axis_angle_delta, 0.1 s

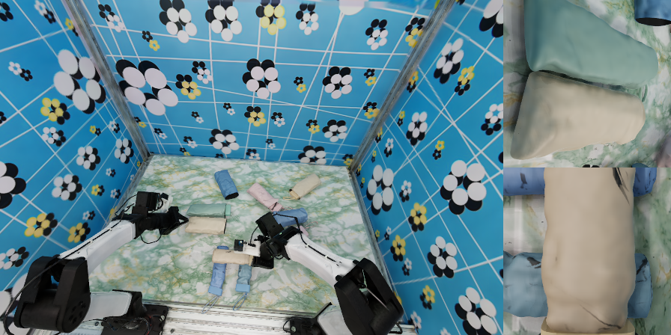R 200 -74 62, 1 45 -89, 100 -1 0, 45. L 313 209 100, 45 -53 -72, 27 -69 68, 0. Camera -75 -69 874, 67 3 -74, 7 -100 2

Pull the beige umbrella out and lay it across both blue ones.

right position: 0.1 0.1 -0.6; rotation: -0.39 0.92 0.05 0.5; gripper: 6.3
left position: 0.0 0.0 0.0; rotation: 0.72 0.61 -0.33 0.1
